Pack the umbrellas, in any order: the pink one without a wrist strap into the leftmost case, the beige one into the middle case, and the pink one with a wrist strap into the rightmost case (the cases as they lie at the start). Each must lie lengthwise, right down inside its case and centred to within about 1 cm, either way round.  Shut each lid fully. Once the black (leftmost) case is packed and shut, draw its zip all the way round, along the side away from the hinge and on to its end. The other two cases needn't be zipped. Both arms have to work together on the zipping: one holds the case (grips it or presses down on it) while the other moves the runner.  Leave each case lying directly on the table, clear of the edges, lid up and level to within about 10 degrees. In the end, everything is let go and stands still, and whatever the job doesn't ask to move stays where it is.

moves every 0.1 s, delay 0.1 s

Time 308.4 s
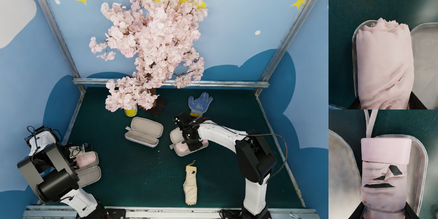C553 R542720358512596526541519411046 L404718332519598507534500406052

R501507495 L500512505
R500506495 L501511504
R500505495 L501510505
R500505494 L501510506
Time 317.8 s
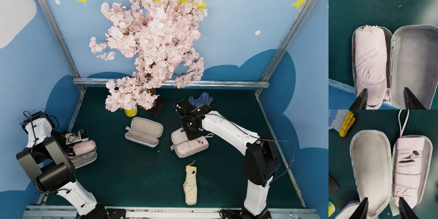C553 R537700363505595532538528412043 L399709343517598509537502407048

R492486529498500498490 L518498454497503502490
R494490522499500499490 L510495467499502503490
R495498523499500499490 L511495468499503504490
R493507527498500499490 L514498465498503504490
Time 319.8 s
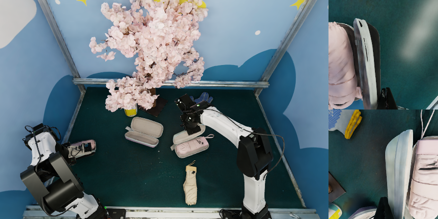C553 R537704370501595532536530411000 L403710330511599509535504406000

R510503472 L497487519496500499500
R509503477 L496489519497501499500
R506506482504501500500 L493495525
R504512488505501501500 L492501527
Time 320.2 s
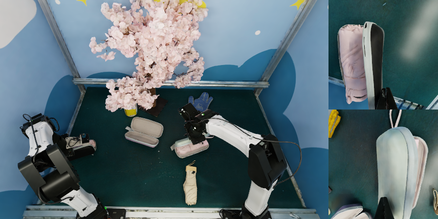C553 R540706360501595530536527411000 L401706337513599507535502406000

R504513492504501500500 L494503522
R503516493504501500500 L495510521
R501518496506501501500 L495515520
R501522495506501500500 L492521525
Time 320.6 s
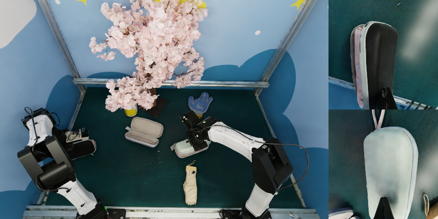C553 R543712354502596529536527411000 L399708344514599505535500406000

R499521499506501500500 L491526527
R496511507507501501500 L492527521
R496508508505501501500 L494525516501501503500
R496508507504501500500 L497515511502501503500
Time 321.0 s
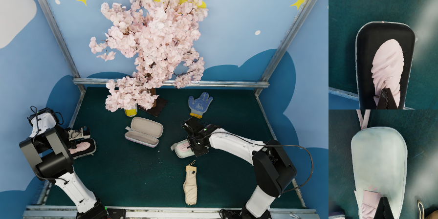C553 R544716351501595532536529411000 L396716351515599504536498407000

R497508506 L499509506
R498509504 L501508504
R498509503 L501508503
R498494499500499497508 L501508503
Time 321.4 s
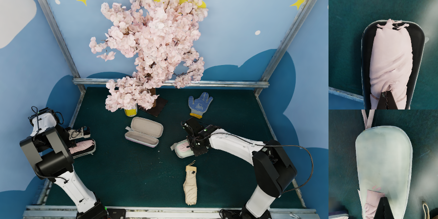C553 R543716352500594534535532412000 L396717352514599505536500407000

R497480494500497496508 L501508503
R496468491499496495507 L502508501
R494466485500492492515 L502493499500501500528
R495468480501490490514 L503478498500501499528
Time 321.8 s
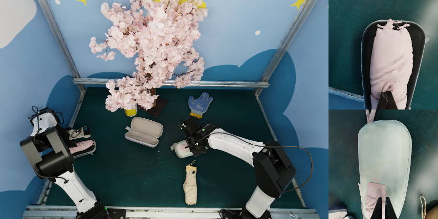C553 R541713351501594533539530413009 L396717352514599505536499407005

R497473475502489489507 L502466498501501498517
R498479470502486486515 L503458491504501493540
R498482469502484485515 L509457478505501486540
R498484467503482483522 L512466476504501487540
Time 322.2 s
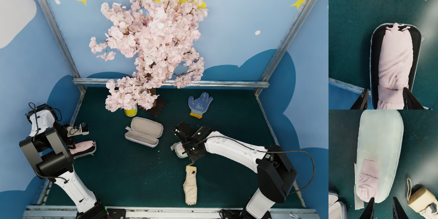C553 R537709342506594533552525418030 L395712353516599507535501406057

R500485467503481482515 L509472481503501491524
R503485468504481482522 L510477491503502496514
R505486468504481482515 L508480495503502497500
R507486469504481482521 L507481496503502499500
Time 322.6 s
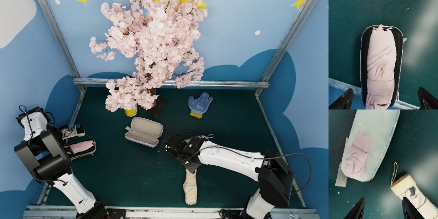C553 R532708329512593535570516431059 L396709349524597508537498407090

R509488469504481481513 L506481496503502499500
R511489469504481480507 L505483497
R512490471505481480500 L503489498
R513490482504487484500 L502496499
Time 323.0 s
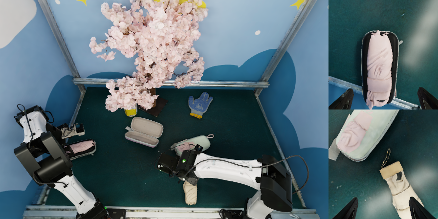C553 R530707318518590540585507447075 L398704348525596510535500406090

R515491485504488484500
R514492488504489484500 L499502500
R513493486504488484500 L499502501
R512494490504491487500 L498502501
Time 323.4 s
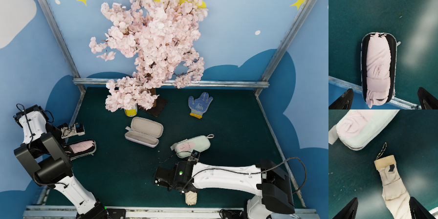C553 R531706311521587544591499458076 L398703348526596510534500406090

R513495493504492487500 L498502501
R513496495504493487500 L498502501
R512496494503493487500 L499502500
R511496495503493488500 L499502500
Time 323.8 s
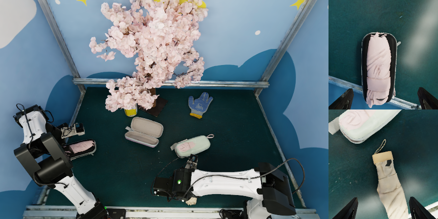C553 R531706307523585547594494465076 L398703348526596510534500406090

R512496495503493488500 L499502500
R511495495503493488500 L499502500
R511495496503494488500 L499502500
R511496500503496490500 L499502500
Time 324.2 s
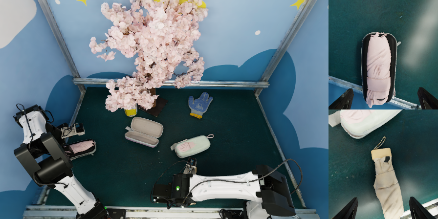C553 R531706304524584549595489471076 L398703348526596510534500406090

R510495503503497492500 L499502500
R509494504503498493500 L499502500
R509494504503498493500 L499502500
R509494504503498493500 L499502500
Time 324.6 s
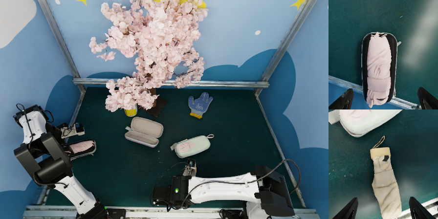C553 R532706303526583549595487472076 L398703348525596510534501406090

R507495503502498494500 L500502500
R504497502501498496500 L500502499
R502498501
hold
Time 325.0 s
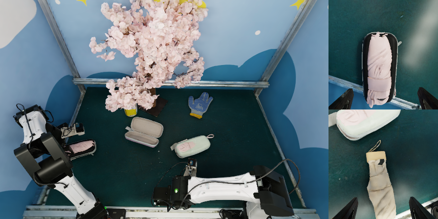C553 R534705304530581551595483473076 L398704348525596510534501406090

hold
R498499499
R498499499
R498499499
R498499500
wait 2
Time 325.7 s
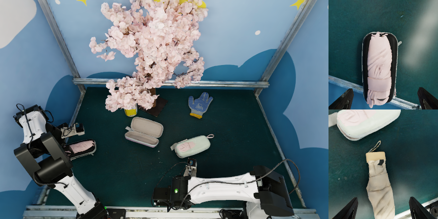C553 R534705304530580552595482474076 L398704348525596510534501406090

hold
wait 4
R503514505
R505526509
R507535511
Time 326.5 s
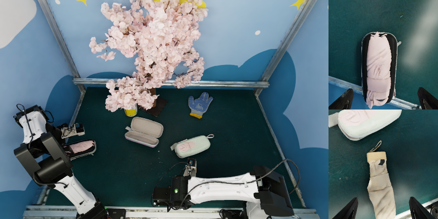C553 R534706304529580552595482474076 L398704348526596510534500406090

R505528510
R500526509
R499524508
R501525508
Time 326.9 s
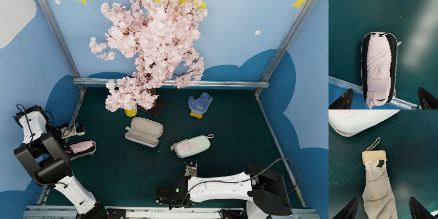C553 R536714306529581551595482474076 L398704348526596510534500406090

R502523507
R501519507
R501513506
R501512505
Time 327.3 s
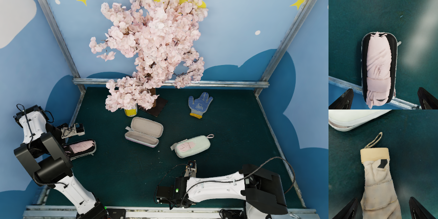C553 R536719307529581551595482475076 L398704348526596510534500406090

R502512505
R504514504
R505515504
R504513504
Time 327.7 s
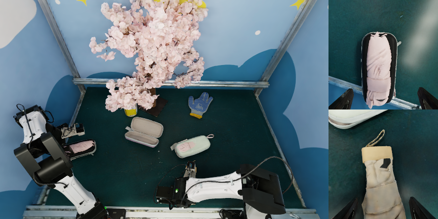C553 R536721307528581551595483475076 L398704348526596510534500406090

R504510504
R503508504
R504506504
R505506504
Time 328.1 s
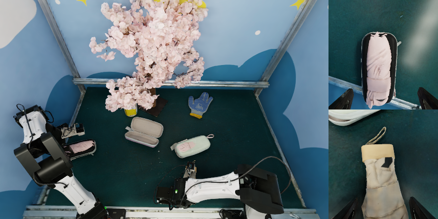C553 R535723307528582551595483475076 L398704348526596510534500406090

R505506504502501498495
R506506504502501498495
R505505503501501499490
R503502502501500500490
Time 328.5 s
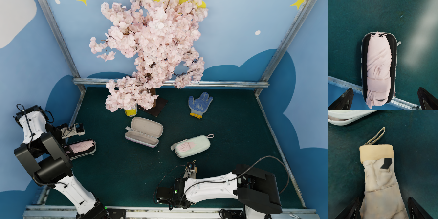C553 R536724308529581551595482474070 L398704348526596510534500406090

R500500501500500501490
R500500500500500500490
R500499499499500500490
R500499499500500500490
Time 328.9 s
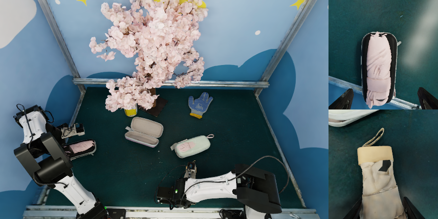C553 R537724309529580552595482474055 L398704348525596510534500406090

R500499499500500500490
R500499499500500500490
R500499499500500500490
R500499499500500500495
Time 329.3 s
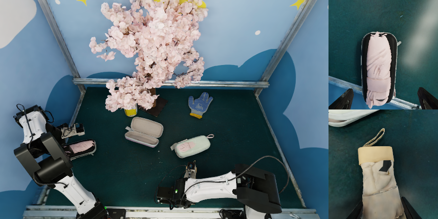C553 R537724309529580552595482474050 L398704348525596510534500406090

R500499499499500500495
R500499499499500500495
R500499499499500500505
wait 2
R498477501499498500500
R496455502498496500500
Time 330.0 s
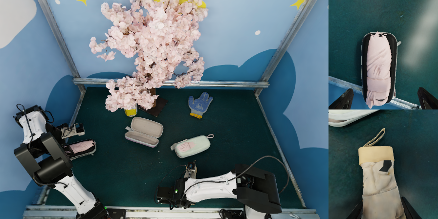C553 R537724309530580552595482474050 L398704348525596510534500406090

R490441508495490501500
R485436514493484502500
R487455517492479499500
R487475517491475497500
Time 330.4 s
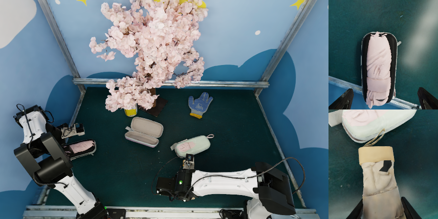C553 R532709312521583551597485483050 L398704348525596510534500406090

R484491516491473497500
R477495518492472500500
R468493521494471505500
R462491523496470507500
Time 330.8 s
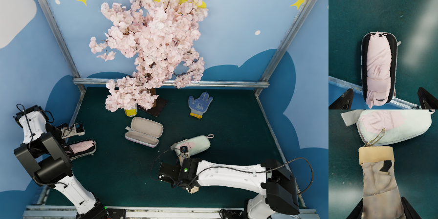C553 R532707316517588545597477507050 L398704348525596510534500406090

R457489527498470509500
R454488529499470511500
R449488533501470512500
R446489535502469512500
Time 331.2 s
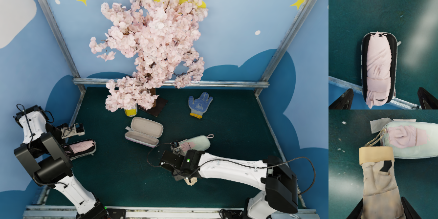C553 R526707323505591541592480533050 L398704348525596510534500406090

R443491537503470511500
R441492538504471511500
R449491531504477510500
R449489532505478511500
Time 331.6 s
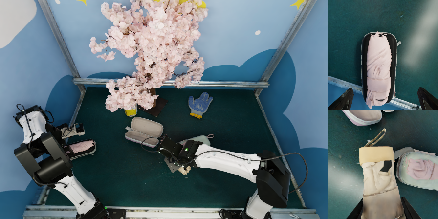C553 R516708332492592539581484556050 L398704348525596510534500406090

R448487534506479512500
R448487536506480512500
R447488539507481513500
R446487539508481513500
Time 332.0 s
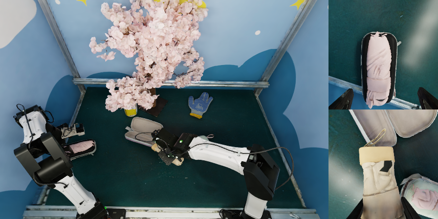C553 R508708340483592536571486569050 L398704348525596510534500406090

R444486540509481513500
R443485542509481513500
R443484542509482513500
R446484540509483513500
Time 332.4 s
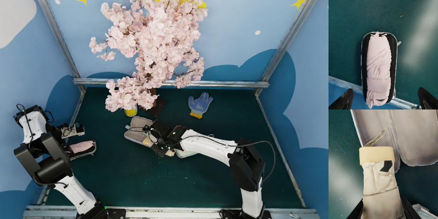C553 R497709350474590535559486579050 L398704348525596510534500406090

R456485531508487512500
R461485527508489511500
R463484525507490511500
R463484526507491511500
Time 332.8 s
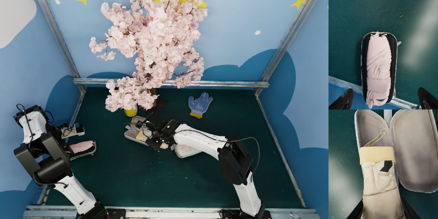C553 R489709358468588535551484585050 L398704348525596510534500406090

R468485524506492511500
R472486520506494510500
R475487517505494509500
R475486516505495509500
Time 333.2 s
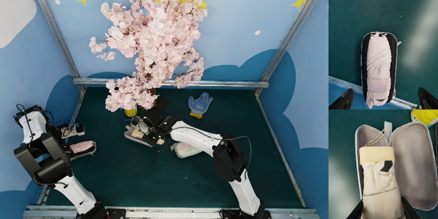C553 R485709362465586536546483587050 L398704348525596510534500406090

R475486516505495509500
R476486517505495509500
R476487517505496509500
R479487515504496509500
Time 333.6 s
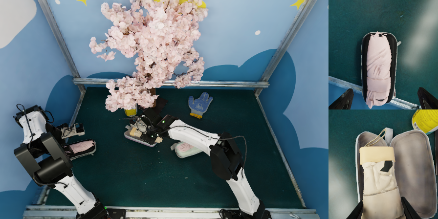C553 R482709365463586535544482588050 L398704348525596510534500406090

R481487512504497509500
R483487510504497509500
R483486510504498509500
R483486510504498509500
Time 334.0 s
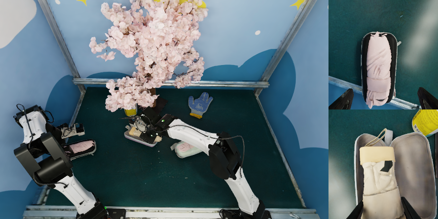C553 R482709365463586535542482589050 L398704348525596510534500406090

R483486510504498509500
R483487511504498509500
R485488510504499508500
R488491508503500506500
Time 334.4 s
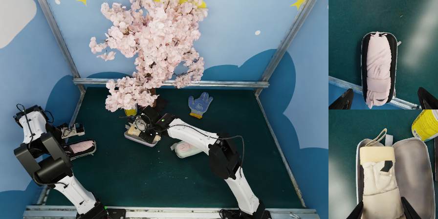C553 R480707366459584535542483589050 L398704348525596510534500406090

R493494505502500504500
R496497503
R498499501
hold
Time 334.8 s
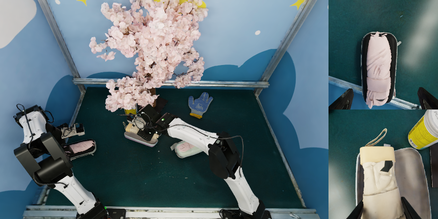C553 R477705368455582537542483589049 L398704348525596510534500406090

hold
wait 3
R497514503500502500500
R494528507500504500500
R494530507500504500500
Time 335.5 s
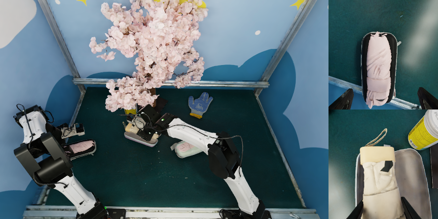C553 R476707369455581537542483589049 L398704348525596510534500406090

R497531504500504499500
R499525501501503500500
R499521496
R499522492
